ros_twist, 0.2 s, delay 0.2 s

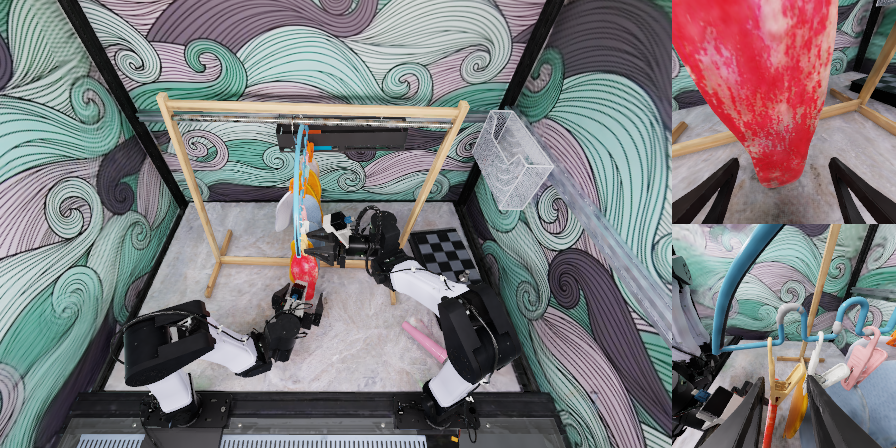R 314 6 296, 5 100 1, 99 -5 9, 40. L 277 33 113, 95 -23 -20, -26 -96 -12, 92. Camera -126 -64 877, 65 1 -76, 1 -100 -1

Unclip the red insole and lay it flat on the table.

right_twist: {linear: {x: 0.000, y: 0.014, z: 0.000}, angular: {x: 0.00, y: 0.00, z: 0.00}}
right_gripper: {position: 0.039}
left_twist: {linear: {x: 0.026, y: -0.007, z: -0.005}, angular: {x: 0.00, y: 0.00, z: 0.00}}
left_gripper: {position: 0.092}
